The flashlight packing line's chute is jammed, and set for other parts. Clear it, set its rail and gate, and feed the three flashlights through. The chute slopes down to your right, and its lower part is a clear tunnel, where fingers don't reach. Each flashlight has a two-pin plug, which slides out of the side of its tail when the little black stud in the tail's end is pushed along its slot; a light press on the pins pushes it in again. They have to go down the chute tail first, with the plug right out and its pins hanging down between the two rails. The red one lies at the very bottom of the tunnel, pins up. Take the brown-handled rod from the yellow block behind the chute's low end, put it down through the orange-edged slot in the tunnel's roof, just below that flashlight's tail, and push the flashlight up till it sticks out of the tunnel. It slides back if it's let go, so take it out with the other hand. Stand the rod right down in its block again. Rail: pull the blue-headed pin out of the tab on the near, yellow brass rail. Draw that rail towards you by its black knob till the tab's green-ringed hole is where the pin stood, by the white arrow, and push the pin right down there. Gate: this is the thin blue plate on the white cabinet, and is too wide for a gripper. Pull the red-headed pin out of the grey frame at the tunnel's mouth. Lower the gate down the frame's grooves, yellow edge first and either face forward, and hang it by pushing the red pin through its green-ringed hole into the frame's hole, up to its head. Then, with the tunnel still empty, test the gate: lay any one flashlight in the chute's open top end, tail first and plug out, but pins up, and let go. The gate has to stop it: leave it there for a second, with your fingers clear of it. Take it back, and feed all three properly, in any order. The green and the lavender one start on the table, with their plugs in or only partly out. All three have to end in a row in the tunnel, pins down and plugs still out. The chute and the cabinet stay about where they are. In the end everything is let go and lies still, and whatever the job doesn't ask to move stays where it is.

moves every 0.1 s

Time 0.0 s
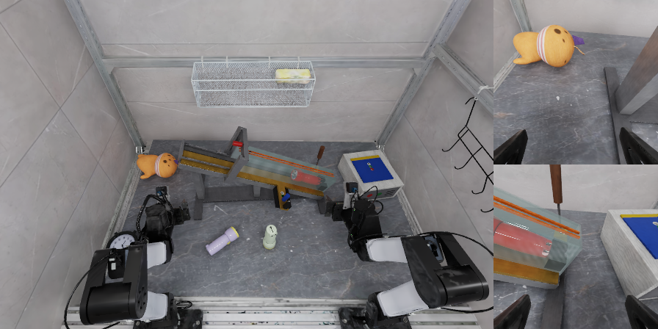C551 R587694377498536593600496503094 L433697373489544589599498513094

R499489503498501500461
R499479505496502501461
R497467508496502501479
R495460510497502501500
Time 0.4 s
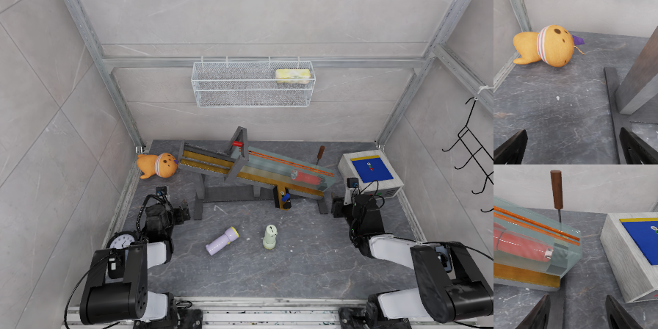C551 R586688378498538592600496503055 L433697373489544589599498513094

R495466506494502501500
R496472503490502501500
R497471502489502501500
R496467503489502501500
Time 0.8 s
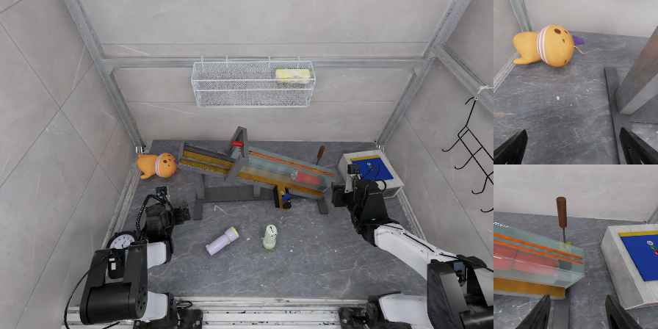C551 R585678381498544590600497504055 L433697373489544589599498513094

R495468505488502500500
R494471507486502500500
R492477513485501500500
R490486518483501501500
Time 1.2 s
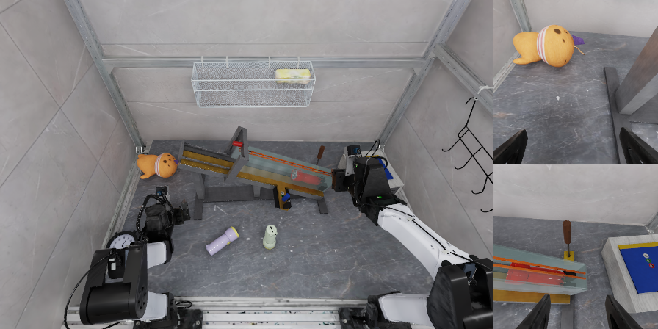C551 R582665387498552585600498504055 L433697373489544589599498513094

R488500524481500501500
R485506528481499502500
R486510530483499502500
R488511526486499502500
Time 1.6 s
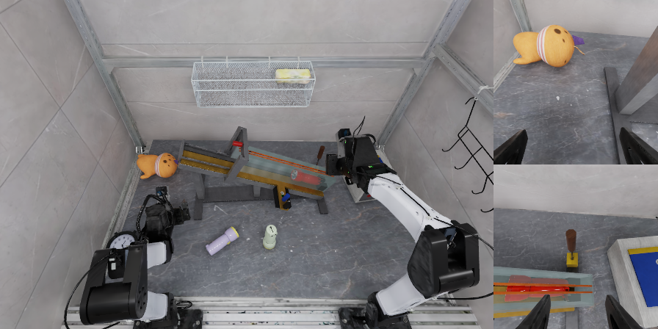C551 R579667398498566575600498504055 L433697373489544589599498513094

R490510521489499502500
R493505512492500502500
R493502512494500502500
R494500511496500502500
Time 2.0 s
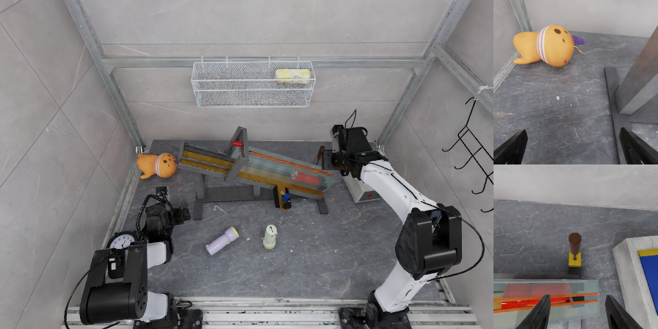C551 R577670403498572569600499505055 L433697373489544589599498513094

R494499513496500502500
R495500512497500502500
R495499511497500502500
R496499510497501502500
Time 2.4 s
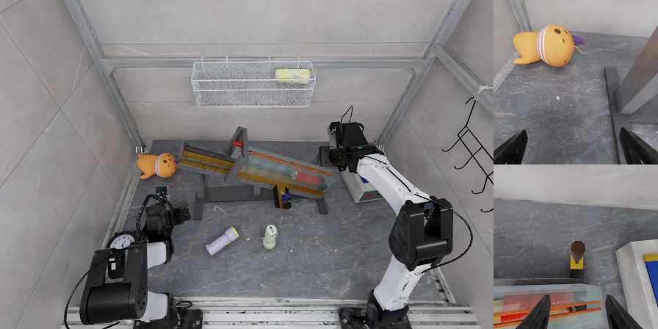C551 R576671406497575566600500505055 L433697373489544589599498513094

R496498510497501502500
R497498508
R497498504
R498498502
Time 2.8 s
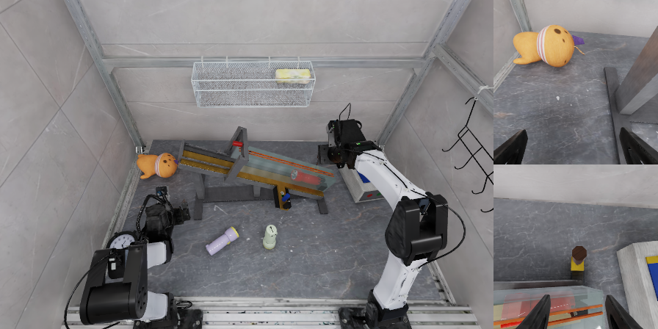C551 R576672408497576565600500504055 L433697373489544589599498513094

R499496503501500500500
R501495504502500499500
R500495505
R500495504
R500495504
R500495504
R500495504
R499495504
R499495504
R500495504
R500495504
R500495504
R500495504
R500497504
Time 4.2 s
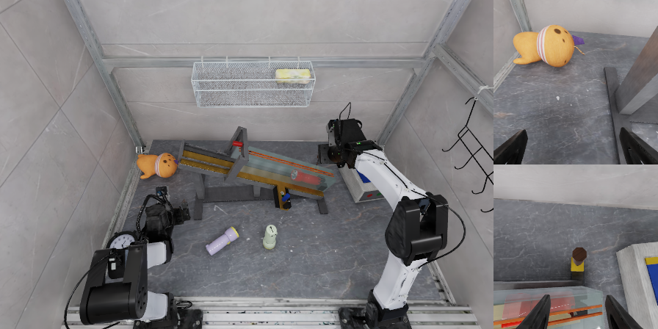C551 R576671408497576565600500505055 L433697373489544589599498513094

R500499503
hold
hold
hold
hold
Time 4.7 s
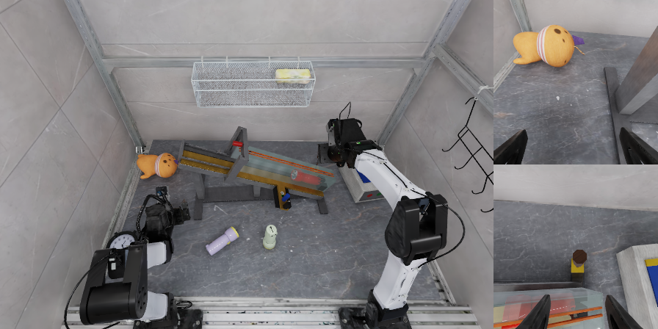C551 R576671409497575566600500505055 L433697373489544589599498513094

hold
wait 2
R498506513502500501500
R497513525504499501500
R496522532504499501500
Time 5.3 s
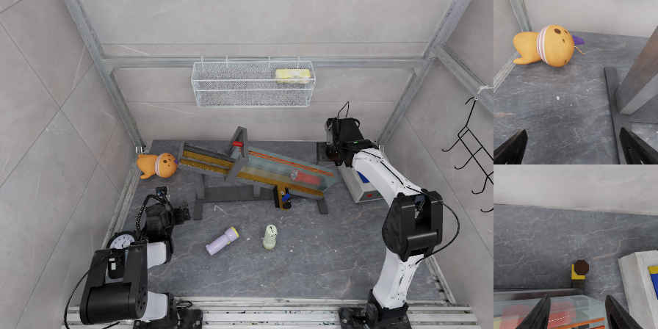C551 R575673413497574567600500505055 L433697373489544589599498513094

R497527531503499501500
R498522526503499501500
R499514522503499501500
R500507518504499502500
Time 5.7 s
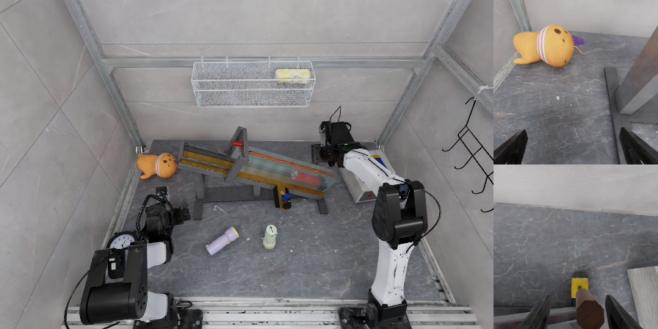C551 R574683421497574567600499506055 L433697373489544589599498513094

R500506516503499502500
R500504510
R500502506
R500500502500499501460
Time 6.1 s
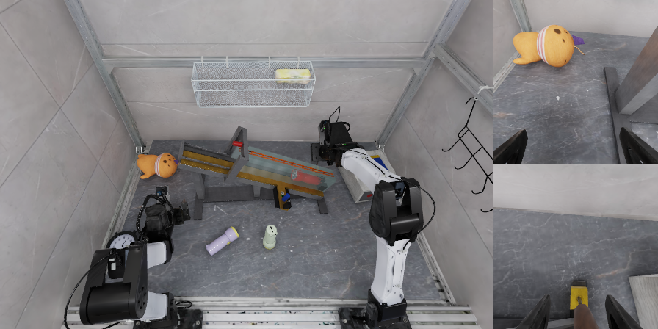C551 R574684424497573569600499505046 L433697373489544589599498513094

R500499501501499501460
R500500501500499501463
R500501500500499501483
R500501499500499501484
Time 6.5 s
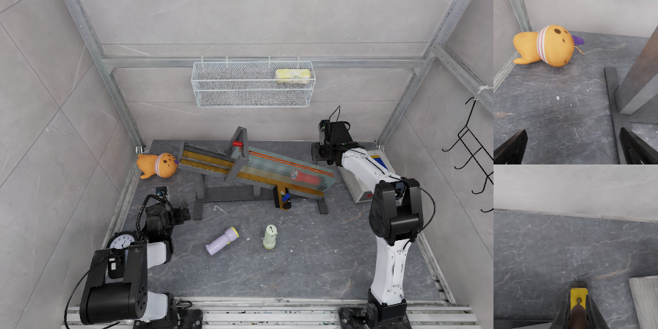C551 R574683424497572569600499506017 L433697373489544589599498513094

R500501499500499501484
hold
R501487495498500501490 L507492498500506505466
R501473491496500501490 L514484496500513511466
R502460492496500502490 L520476495500518516483
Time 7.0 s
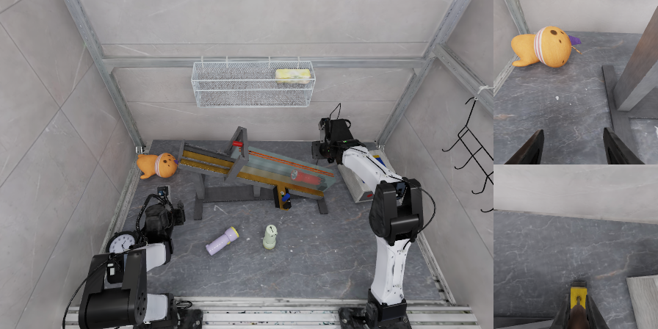C551 R574679424497572569600499506016 L434695372491543590600503508061

R503454492496500503490 L524472495500522518500
R505456491495501505490 L525474496499522519500
R507458490494502508490 L524476496498522519500
R506477489493502507490 L520484496498518514500
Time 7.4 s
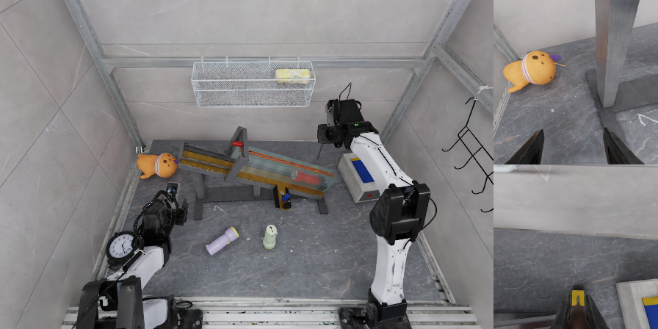C551 R576660426495569572600502505016 L441686370502542591597520488061

R505488488491501507490 L520484495498518515500
R504493487489500507490 L521482494498519516500
R503488489491500507490 L524475493499521518500
R504483489493500507490 L525470493500522518500
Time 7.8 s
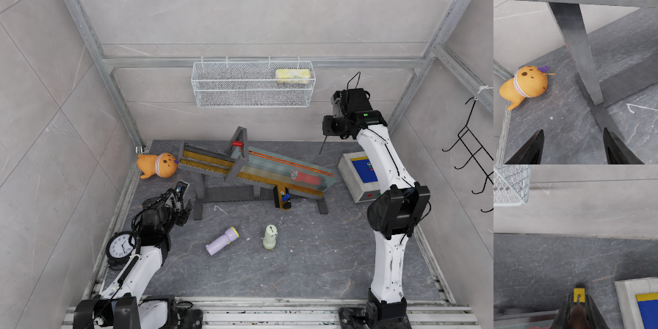C551 R577652426492571570600507504016 L446681369512544589589534471061

R505485486493500507490 L525472492500523519500
R505490487493499507490 L524477490499523519500
R511495483493499509490 L524479489498523519500
R517497480494499511490 L525478489498523519500
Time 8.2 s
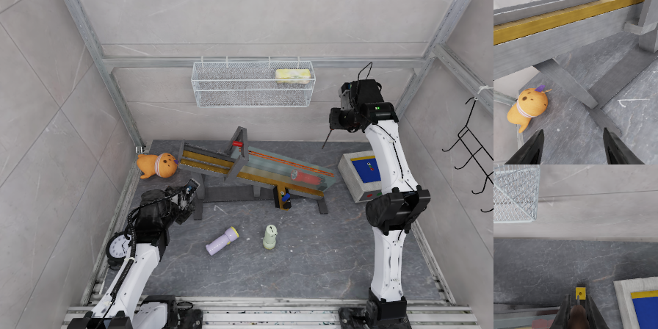C551 R580646425488571570599513504016 L452673367522548585574549453061

R521501477494499512490 L525477489498523519500
R521494473497498512490 L524478488498523519500
R519483471502497512490 L523479487498523519500
R517476471506495512490 L523481487497522518500
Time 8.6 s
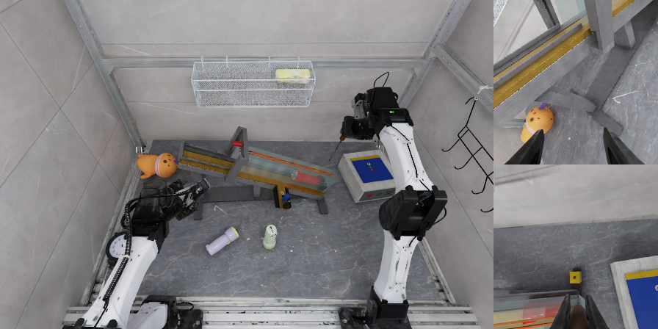C551 R590652418482576563597522501016 L459665365530553579551561440061

R519477470507495513490 L521483488497521518500
R522481470507495514490 L519486489497519517500
R518485474506495513490 L514490490497515514500
R512493476505495513490 L513488490497515516500
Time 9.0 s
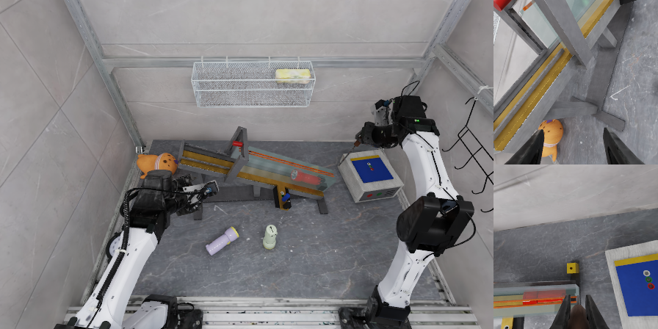C551 R601652410475572565594533500016 L465660363535559573529567432061

R505500476505495512490 L513485490497516518500
R495508480504497509490 L515480495498518519500
R489510487504499506490 L516480499498519520500
R488498495505499504490 L515483510497519520500
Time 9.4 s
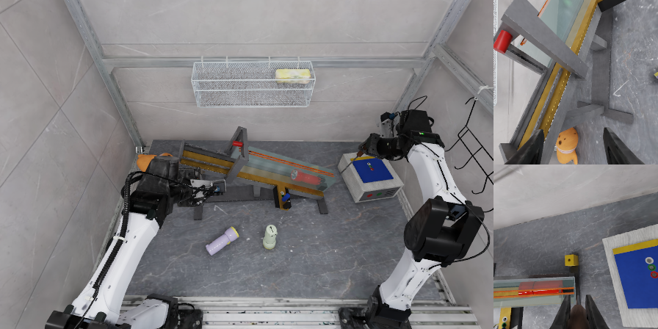C551 R603660404470571563592539499016 L470652364538565566504570428061

R490489498506499503490 L515485519497519519500
R490483498506499502490 L512489524497517517500
R490484496504499502490 L510492522497515514500
R490487493503499503490 L508494516497512512500
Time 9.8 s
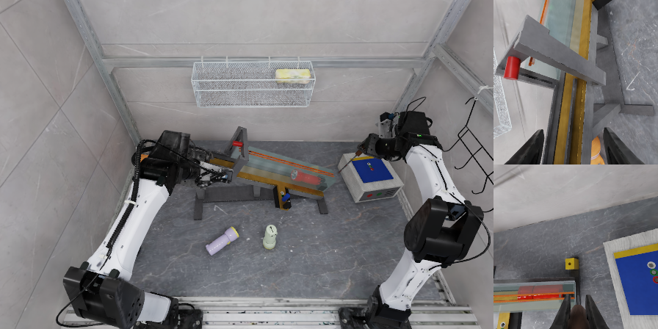C551 R603659406470569566592539500016 L475648374537572559482568429061

R491487493502499503490 L505496508498509508500
R492488492502499502490 L504497505498507506500
R492487492502498502490 L504497504498506505500
R492488492502498502490 L505496507498505505500
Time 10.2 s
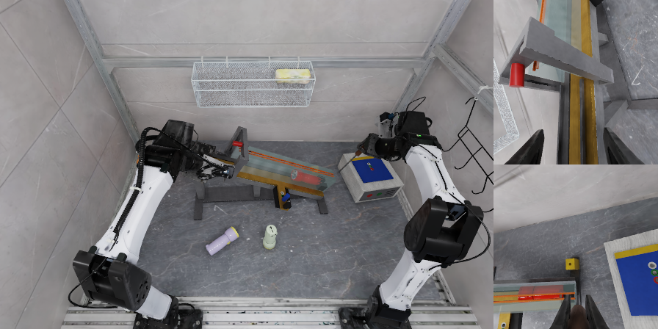C551 R603659406470569566592540500016 L476646378536574556473566430061

R492488492502499502490 L505497506498505504500
R492488492502499502490 L504498505498504504500
R492487492502499502490 L503498504498504503500
R492488492502498502490 L503498504498504503500
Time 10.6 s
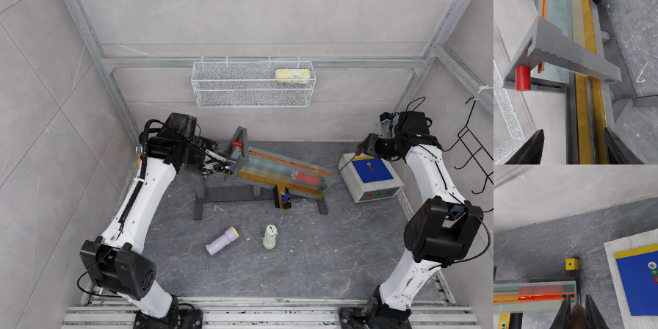C551 R603659406470569566592540500016 L477645381536576555468565431061

R492488492502498502490 L503499502498503502500
R492488492502498502490 L502500499498502502500
R491487491502497503490 L503500497498501500500
R489486490501496503490 L504499497499501498500
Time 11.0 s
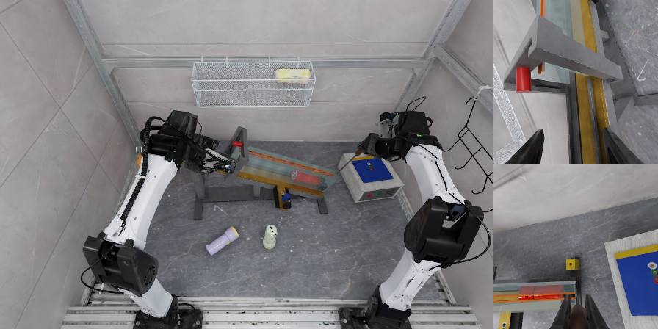C551 R602659406470569566592540500016 L477645381536576554466564431061

R490488491501496503490 L504499498
R491491492500497502490 L504499498
R492491492501497502490 L504499498
R493490493501497502490 L504499498
R493491493501497502490 L504499498
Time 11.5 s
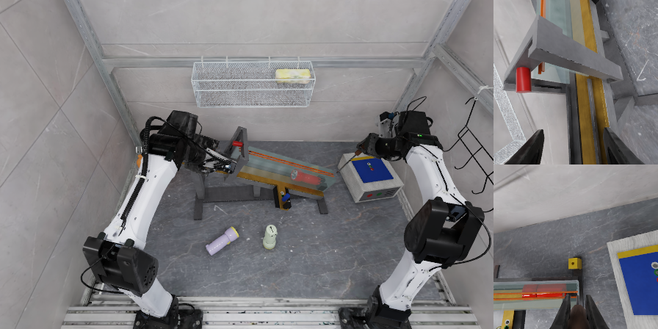C551 R602658405468568566591541501016 L477645381536576554466564431061

R493491493501498502490 L504499498
R494491493 L504499498
R494491493 L503499499
R494491493
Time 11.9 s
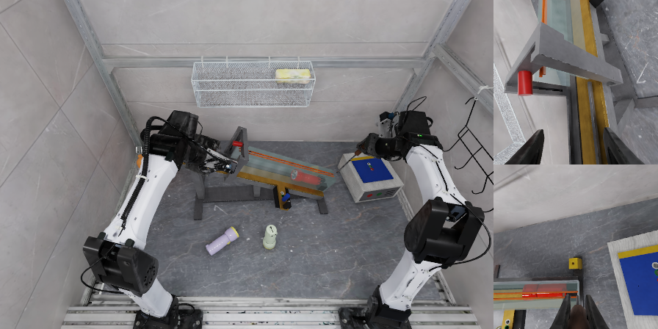C551 R602658405468568566591541502016 L478645381537576553467564431061

R494491493
R494491493
R494492493
R495496495
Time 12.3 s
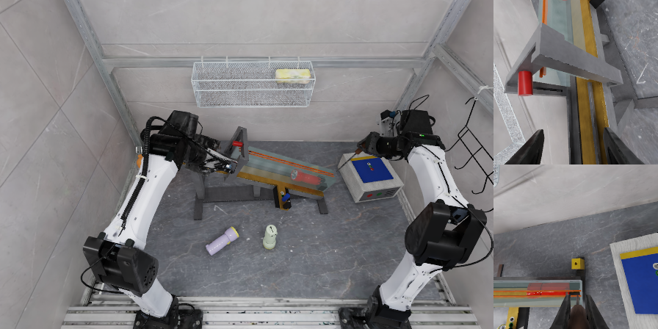C551 R601655404467567567591542503016 L478645381537576553467564431061

R497501497
R498505498
R498506499
R498505499
R498505499
R498505499
R498505499
R498505499
R499505499
R499505499
